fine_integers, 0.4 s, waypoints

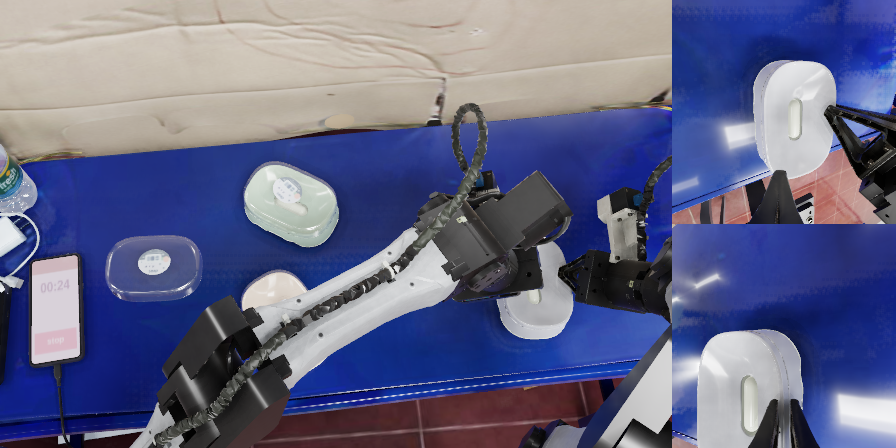R 249 -343 65, 45 36 -82, -9 -89 -44, 11. L 234 -245 118, 11 -43 -90, -7 -90 42, 0. Camera -27 -8 932, 40 -4 -92, -10 -100 0
24873,-34255,6496,-26338,2716,-6047,1053,23375,-24508,11803,26980,-564,1711,0

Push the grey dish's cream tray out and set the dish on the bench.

25330,-33697,5296,-25998,1707,-6439,348,24253,-25799,9603,27178,298,2123,0
